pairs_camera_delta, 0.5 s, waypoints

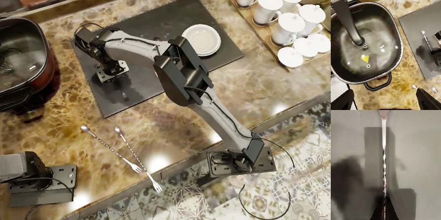R -190 -126 813, -10 18 98, 89 -43 17, 4. L -443 -157 502, -5 -6 100, 100 -6 5, 92. Camera 713, 0 -40 -91

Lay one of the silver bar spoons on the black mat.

R: position x=-3 y=-8 z=+0 rotation rx=+0.8 ry=-1.3 rz=+1.2 grip=+18 | L: position x=+0 y=+0 z=+0 rotation rx=+0.0 ry=+0.1 rz=+0.0
